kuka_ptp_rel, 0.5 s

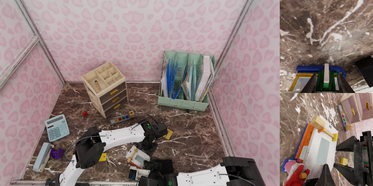R joints 92 66 20 -11 49 -13, 120 -76 81, 74 37 -56, 66 -19 73, 0. L joints -63 127 102 -65 1 -30, 190 -78 54, -2 -1 -100, -54 -84 2, 40. Camera -103 -57 912, 63 2 -77, 1 -100 -1

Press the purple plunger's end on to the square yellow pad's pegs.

R: PTP_REL {A1 -0.01, A2 0.01, A3 0.31, A4 -0.17, A5 -0.07, A6 -0.03}
L: PTP_REL {A1 0.02, A2 -0.99, A3 1.86, A4 -2.51, A5 0.09, A6 0.04}
L: GRIP(40.5)
